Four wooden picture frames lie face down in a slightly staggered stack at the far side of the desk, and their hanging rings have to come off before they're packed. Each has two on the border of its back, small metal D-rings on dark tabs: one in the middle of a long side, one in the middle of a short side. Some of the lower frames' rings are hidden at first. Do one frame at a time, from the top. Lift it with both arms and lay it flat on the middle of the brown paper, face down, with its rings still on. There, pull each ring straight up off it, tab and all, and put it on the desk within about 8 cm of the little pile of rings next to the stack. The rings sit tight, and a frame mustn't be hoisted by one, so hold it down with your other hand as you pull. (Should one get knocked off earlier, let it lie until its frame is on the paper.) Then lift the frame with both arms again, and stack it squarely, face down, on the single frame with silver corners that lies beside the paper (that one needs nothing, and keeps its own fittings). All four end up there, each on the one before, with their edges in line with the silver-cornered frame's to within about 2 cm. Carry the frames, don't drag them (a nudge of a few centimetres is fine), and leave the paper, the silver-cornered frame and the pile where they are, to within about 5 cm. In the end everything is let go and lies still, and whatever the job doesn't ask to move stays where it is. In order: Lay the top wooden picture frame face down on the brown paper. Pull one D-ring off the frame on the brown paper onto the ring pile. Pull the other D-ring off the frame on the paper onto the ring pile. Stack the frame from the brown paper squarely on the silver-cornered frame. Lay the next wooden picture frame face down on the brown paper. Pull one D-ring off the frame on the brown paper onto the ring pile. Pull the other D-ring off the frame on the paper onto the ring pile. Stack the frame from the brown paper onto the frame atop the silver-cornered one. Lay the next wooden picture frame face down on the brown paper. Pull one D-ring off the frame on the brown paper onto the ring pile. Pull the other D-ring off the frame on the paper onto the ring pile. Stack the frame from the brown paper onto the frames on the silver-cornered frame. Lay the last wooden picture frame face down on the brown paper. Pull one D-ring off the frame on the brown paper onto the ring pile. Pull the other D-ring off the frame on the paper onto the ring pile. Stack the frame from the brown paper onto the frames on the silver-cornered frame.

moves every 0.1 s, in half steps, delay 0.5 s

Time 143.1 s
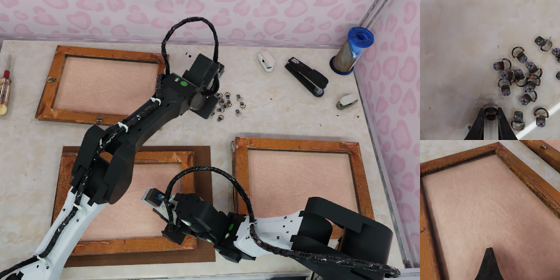C564 R484707301428561534543500590000 L515712383527587542583501445017

R635654433466500430500 L468600452474498519500
R635654433466500430500 L466600451474498519500
R635654433466500430500 L466600451474498519500
R637654434466500430500 L466600451474498519500
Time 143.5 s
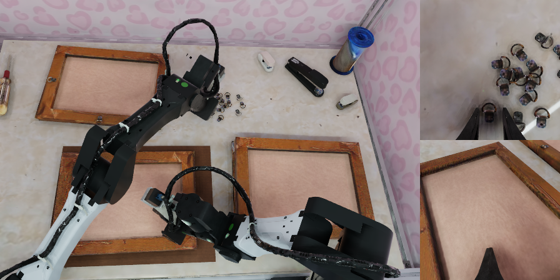C564 R484707301428561534543500590000 L515714382527587541583501444029

R637654434466500430500 L466600451474498519500
R601614449473500448500 L482550472485500512500
R568576466483498466500 L496500491498500503500
R535542481492498483500 L496474491501500503500
R505506496500498500500 L496450491502500501500
R508500495 L496434491503498499500
R508490495 L496418491
R514472499494506499521 L479396478502490497508
R521454504492512498521 L461372464501482494507
R544446520488520500540 L426378436499476490512
R559442541488526504530 L404392420501470487508
R572450555487536506540 L388420411504468486512
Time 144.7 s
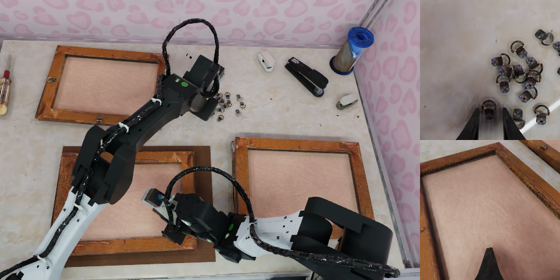C564 R484707301428560534543500590000 L514714381526588539583501444029

R577466550482538506529 L382440421508466484508
R556482527476546504519 L386452426509466482512
R538492511472556504505 L389456425509468482508
R523494505470566503505 L393456423508468484512
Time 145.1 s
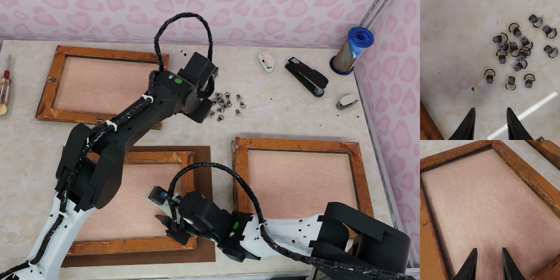C564 R489704302432565535547501588038 L507705371522591534585499448041

R511484509471572506500 L391458417508470484508
R509480515473578507505 L389464413505470484512
R518490516470580503500 L385472408502470485508
R524498510468580502505 L384476406501470487512
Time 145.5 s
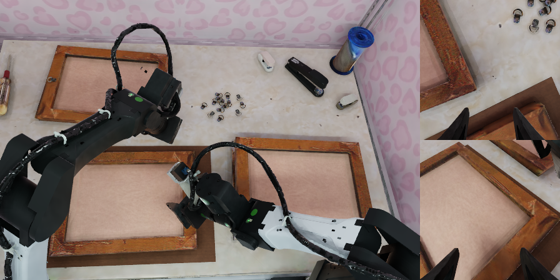C564 R499701310441569542564508576076 L486700352519593533592495462056

R528500508469582500500 L386482400497472489508
R527500505471578501500 L385494392495474490512
R526498504474574500500 L386508388492476490508
R527498502477564500500 L397526392490480494506
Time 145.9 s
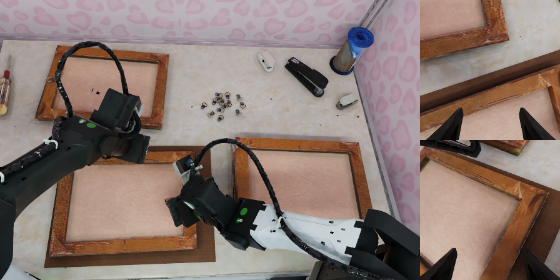C564 R500700310456576548584517551081 L467696337519592534596489476071

R525496501481556500500 L413538400490484494500
R524496498487546499505 L442542422490492494500
R522494499489538498505 L460540438491496495500
R518492502497526498500 L485526463495502497500
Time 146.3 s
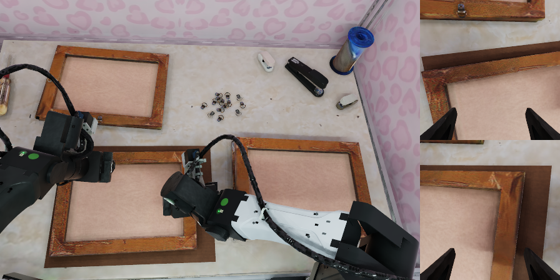C564 R501701311474584547597521515085 L447693322518591537598483493086

R514490504500518500500 L499516478
R511488505503512499500 L505508489
R507488507504508500500 L504506490
R505486508504506500500 L504506490
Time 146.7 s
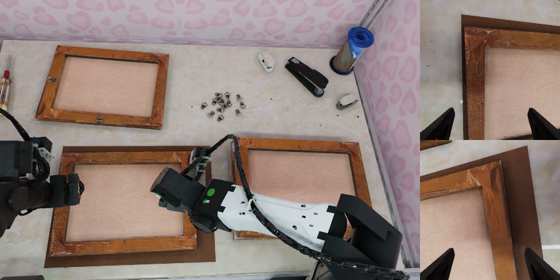C564 R503702311486590542597521489088 L431697309516592535598480507090

R504486509504506500500 L502506489
R504486509504504500500 L502506489
R503486507506504501500 L502506489
R503486507506504501500 L502506489
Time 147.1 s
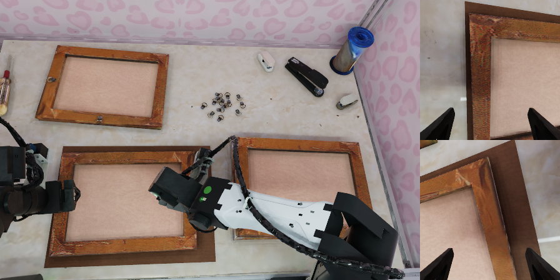C564 R504702310490591540596519481089 L430699306517593534598480506090

R503486507506504501500 L502506489
R505488508506504501500 L501506491
R505486508506504501500 L501506494
R505486508506504501500 L499504497
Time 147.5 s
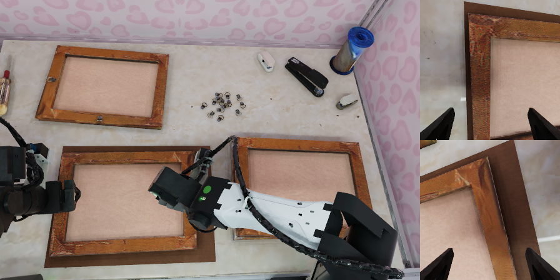C564 R504702310490591540596519481089 L430699306517593534598480506090

R505488508504504500500
R505488508506504501500
R505486508506504501500
R503486507506504501500
R505488508506504501500
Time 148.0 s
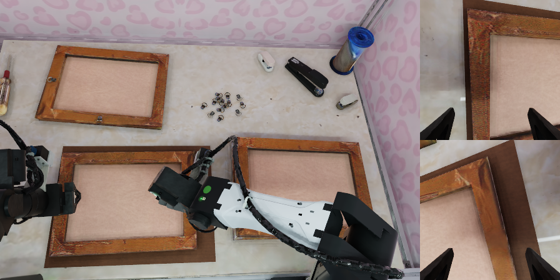C564 R504702310490591540596519481089 L430700305517593533598480506090

R505486508506504501500
R505488508506504501500
R503488507506504501500
R505488508506504501500
R505486508506504501500
R505488508506504501500
R505488508504504500500
R505496508506504501500 L498510503
R503508507506502501500 L497522505
R506514506507502500500 L496530502
R510522506505504499500 L498532503
R512522507507504497500 L498530503
R511520509508504498500 L499528506
R511520509508504498500 L499530506
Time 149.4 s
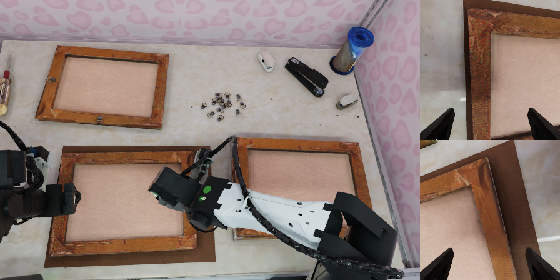C564 R504702311490591540596519481089 L430700305517593534598479506090

R513520510507504500500 L499530506
R513520510507504500500 L499530506499500502500
R511520509507504500500 L498528508
R495510509508502502500 L506520506498502499500
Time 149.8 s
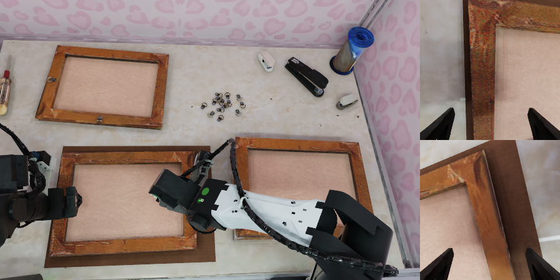C564 R504706310491591540596518480089 L430705304517593533598479506090

R484506507506502506500 L517514499498502496500
R477504503503500507500 L523514489495504497500
R471502501502500508500 L528516484491502495500
R463500499501498510500 L533516480490502494500
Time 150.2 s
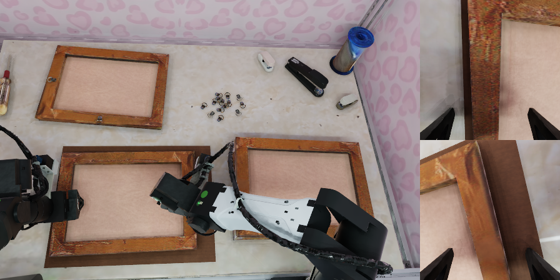C564 R505710310492591540596517480089 L430710304518593533598479506090

R459498494500498512500 L532516478488502493500
R443474493502494527500 L537506478489502479500
R429450494506492544500 L541496476489504465500
R407428495509490562500 L552486473488506451500
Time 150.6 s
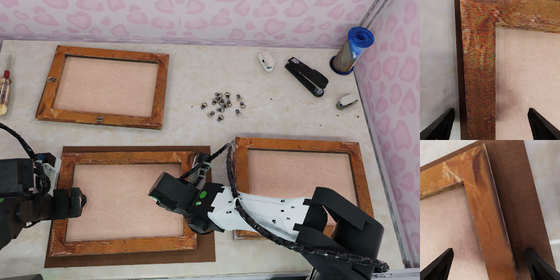C564 R503710312489590542596521480089 L432711306520591535597477504090

R384406495513488578500 L567478471489510437500
R361384497514484593500 L578472468491516431500
R339364498515482603500 L591466466490520424500
R339366498512482599500 L592470465490520433500
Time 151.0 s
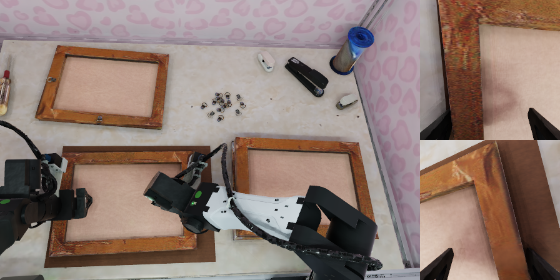C564 R500711312487589543595523481089 L435711306523591535597475503090

R341368499511480593500 L592472465490522440500
R339370498510480591500 L594474466489522444500
R339370498509480590500 L594474466488522446500
R339370498510480588500 L594474466488522446500
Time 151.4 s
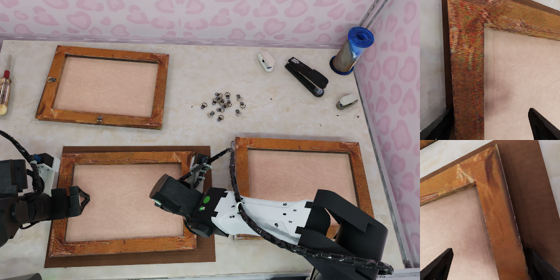C564 R500710312480586546593531482090 L434709306533587537592462506091

R339370498510480588500 L592474465488520446500
R339370498510480588500 L594474466488520446500
R339370498510480588500 L594474466488520446500
R338354500510480591500 L591462469491522445500
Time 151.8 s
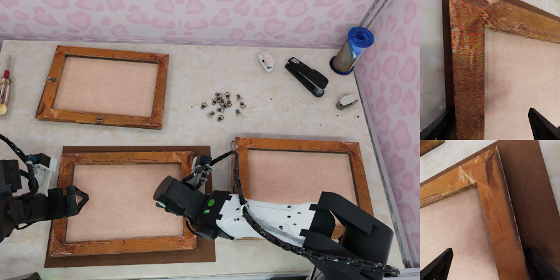C564 R500709312478585547592534482090 L434709306536585537591459506091

R337336501512480592500 L593448475494522445500
R336318503514482593500 L592434479496522446500
R335302505515482594500 L591422485500522446500
R336286508517482595500 L591410493505522447500
R332272510520482597500 L590404499509524447500
R331262512520482597500 L589402503512524446500
R332258514522482598500 L591402504512524446500
R333272513523482596500 L593414498510524445500
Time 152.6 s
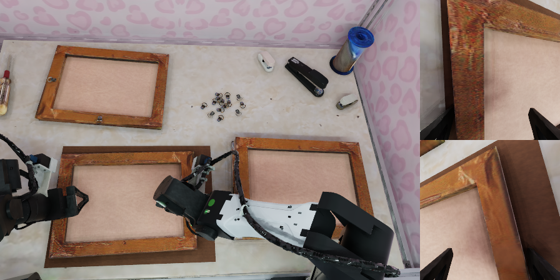C564 R500709312478585547592534482090 L434708305537586535591458507091

R334288511521482595500 L595426495507524446500
R335300509521482595500 L596438488504524444500
R335304509521482595500 L596440488504526444500
R335306509521482595500 L596440488504526444500
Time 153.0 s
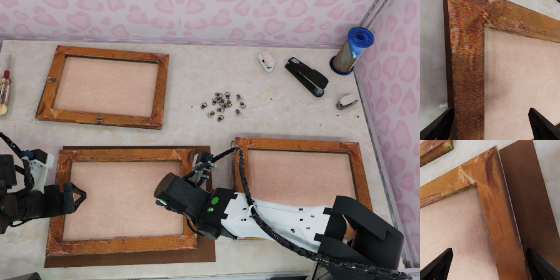C564 R500703312476585547592535483090 L434702306537586537591459505091

R335306509521482595500 L596440488504526444500
R335306509521482595500 L595440490504524444500
R335306509521482595500 L595440490504524444500
R340286508520480594500 L602422490503524445500
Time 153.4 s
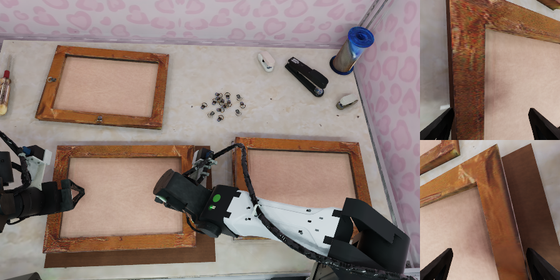C564 R499700312476585548592536482090 L433700307536585538591459505091

R349268506518478593500 L608404491503524445500
R365248506518478593500 L621376494505524447500
R379236506521476592500 L630360495506526448500
R399244504520476590500 L649352497508528449500
R416258503520474587500 L663354499509528451500
R435284503521472585500 L682366501508528449500
R446302504521468585500 L694374504508528449500
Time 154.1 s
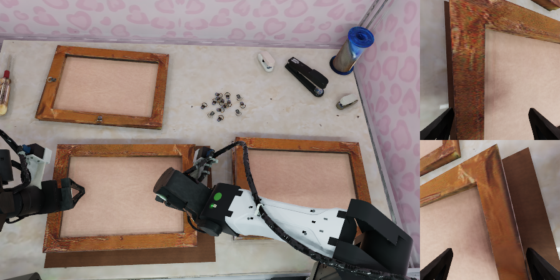C564 R501697312477585548592535482091 L434696308537585538591459504091

R454330507522466584500 L706384509510526445500
R459358505522462579500 L715384517514524443500
R463380503521460574500 L721380525518522440500
R468392502520456571500 L725364539527518437500
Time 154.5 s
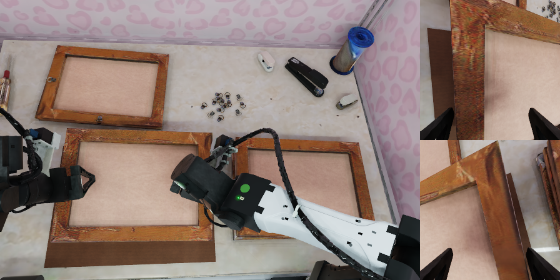C564 R510684314479584549592534481091 L444682311539582541591458499091

R474402500520454566500 L731348552535516432500
R480412497519452561500 L737334561539514428500
R486424492518450555500 L741326563540512426500
R491436488515448552500 L744320560540512423500
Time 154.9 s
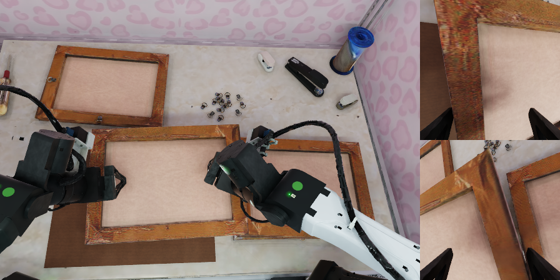C564 R528676317479583552591536479091 L462681308540585534591458499092

R493448481511448551500 L748318555541510422500
R494458475507448549500 L750314555539510421500
R492464471506448548500 L751314550540508419500
R491468469505450550500 L753310549538508418500
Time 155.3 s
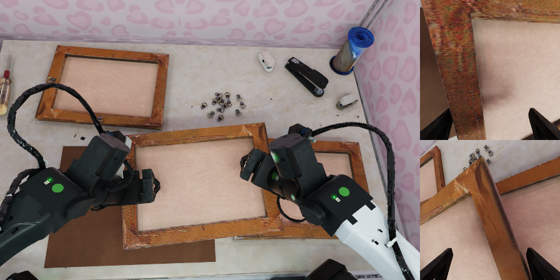C564 R546675319478582553589539477091 L480682307540587530591458500092

R487468468505452553500 L752312544537508417500
R481466470503454556500 L752312540534508418500
R476456474508458559500 L750314531533508419500
R472448481512460561500 L751316522530510420500
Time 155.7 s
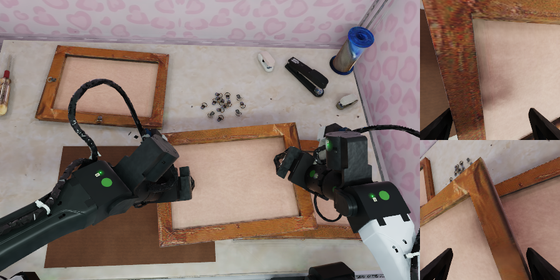C564 R565675320479583552588539474091 L499681309541587529590457501092

R465448484514464565500 L750320512527510421500
R460450485515466568500 L748328504523512420500
R450462486514470569500 L741340497520512421500
R440470487513474571500 L735350491520514421500
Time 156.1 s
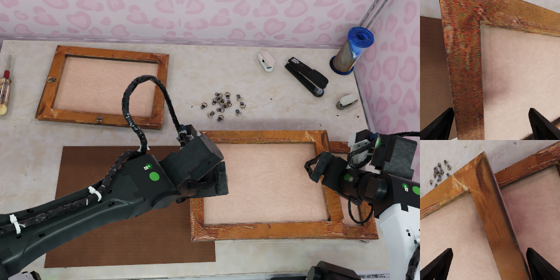C564 R583679318480586547588537470091 L517679312541585532590456501092

R413484489513476571500 L710362486520514421500
R391492490513478571500 L692370481521516419500
R371480489516482570500 L670358479521516419500
R366470489516486570500 L664342481522516418500
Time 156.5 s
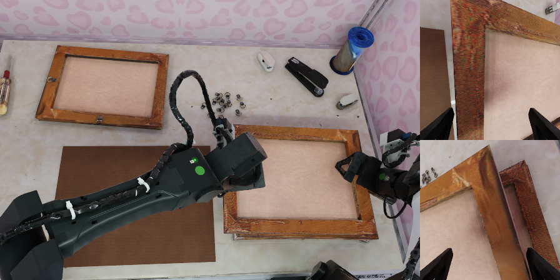C564 R602679319480586546589536472091 L535677316542584535589455501092

R366460489513488571500 L663332483523518416500
R366456489511488570500 L663330483522518415500
R366456489511488570500 L663330483522518415500
R367456487511490570500 L663330483522518415500
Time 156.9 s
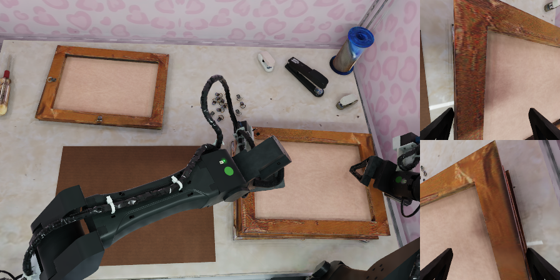C564 R611684319477587544590536476091 L544682317540584535590456502092

R367456487511490570500 L663330483522518415500
R367458487508490571500 L663330483523518416500
R366468489508490571500 L664338485524518414500
R366480493508490571500 L666348489524518414500
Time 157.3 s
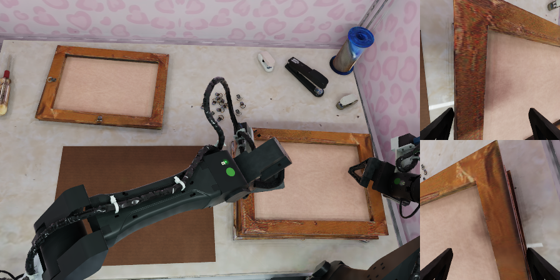C564 R610685319477586545590536478091 L544683317540585535590457503092

R365486490507490572500 L664360488523518416500
R361490485505490573500 L662374484521520419500
R359488482502490574500 L659382482519520420500
R356486478502492574500 L657388481517520422500
R355486477499492574500 L657392481517520422500
R356486475499492574500 L657394481516520423500
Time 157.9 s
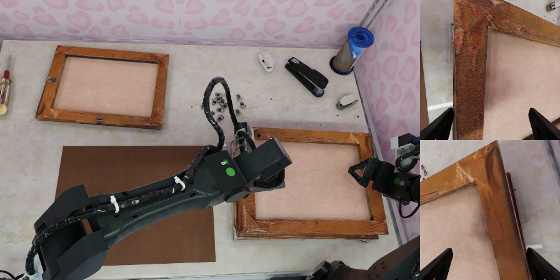C564 R611686319477586546591536479091 L545683318540584536590456503092

R354488474496492575500 L658394479516520423500
R355492472496492575500 L658394479516520423500
R355486472496492575500 L657382481516520423500
R356486471495492577500 L657380481516520423500
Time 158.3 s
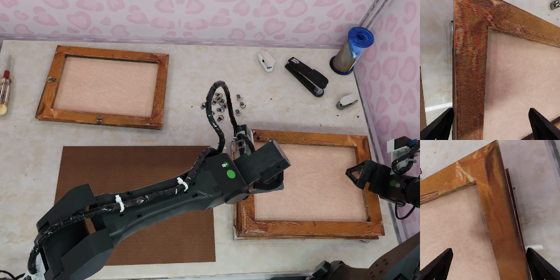C564 R611690319477586546591536478091 L545687318540585536590456503092

R354486470494492576500 L656380478516520423500
R354486470494492576500 L656380478516520423500
R354486470495492577500 L656380478516520423500
R354486470494492576500 L655380480516520423500
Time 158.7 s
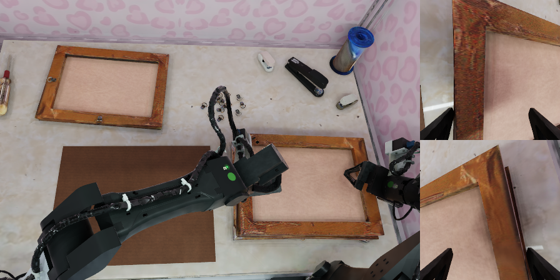C564 R611692320477585546591537479091 L545691318539585535590457503092

R354486470494492576500 L655380480516520423500
R354486470494492576500 L656380478516520423500
R386484472496494561500 L625402483514516438500
R415484474498498546500 L594424487509512454500
R445482478500500531500 L565448490507508469500
R474482482502502515500 L536468494505506484500
R494474487504502509500 L513472494502504492500
R515468495504502500500 L490474496501500498500
R511444497 L491452495
R503428499506498501500 L493428493
R477440507505496503500 L482426503504502498500
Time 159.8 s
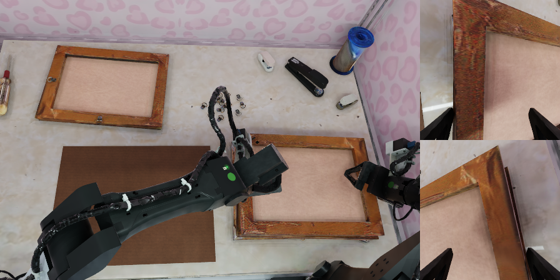C564 R611691319476585547590537478091 L545691318539585535590457503091

R454460510505496503500 L469428516507500497500
R422472525505496503500 L435440538508500498500
R402474538509498501500 L404454554509500501500
R381478554510500499500 L375468571509502505494
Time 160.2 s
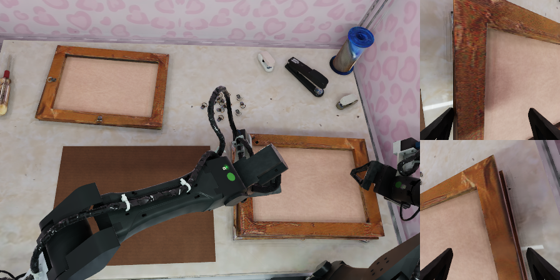C564 R614687319477585548590537477091 L544690316539586533591458503091

R375482567513504498500 L367470580511504505494
R374484580515508498500 L364470584513506501494
R378486585516512496500 L366474582515508502500
R384484591519514495500 L368474581515510502500
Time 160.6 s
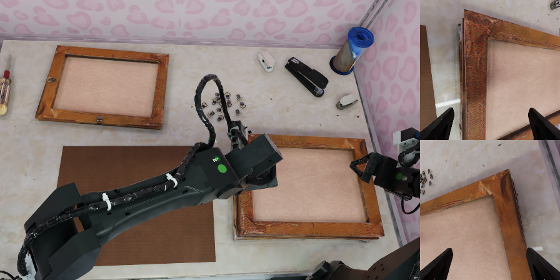C564 R608682322476584548591537481091 L538683319540585534590457503091

R386482594521516496500 L372476583515512502500
R386484599521516496500 L371478581515514502495
R383474607525516497500 L371478581514514504495
R381458615530514497495 L372478579514516504495
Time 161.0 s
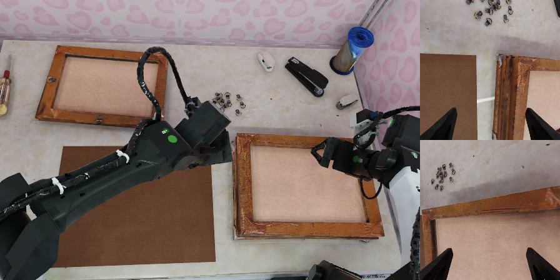C564 R584681331473584547593535490091 L514682332535586536592460505083

R377452617533514499500 L372478579514516504500
R376454614531512500500 L371478581513516506500
R374456610531512500500 L373480584513516506500
R372456607529510502500 L375490585510516506495
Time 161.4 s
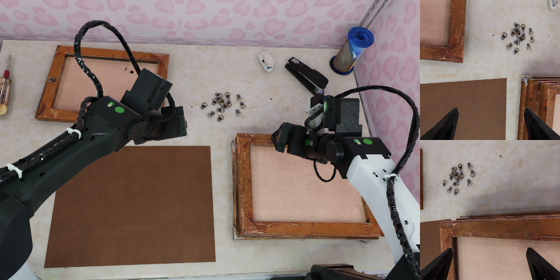C564 R562684342475585547595531493091 L489682347533586539592462505079

R371456604529508502500 L374500583507516507495
R370456601528506501500 L373502582506516509494
R368456600527506502500 L373500582506516509500
R369462596525506501500 L372502579506514506500
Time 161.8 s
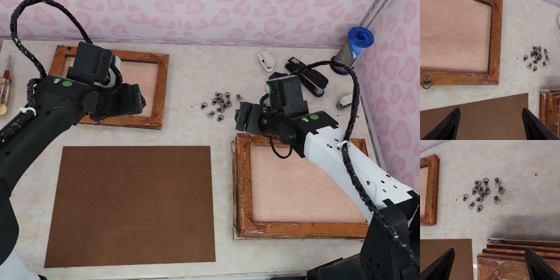C564 R540684356478582553596528496086 L464679361532584544593463502076

R371472588522504499500 L373508577506514506500
R380502577518504497500 L380538570503514507500
R389530570518502494500 L389568566503514507500
R414554556513502494500 L419596549500514504500
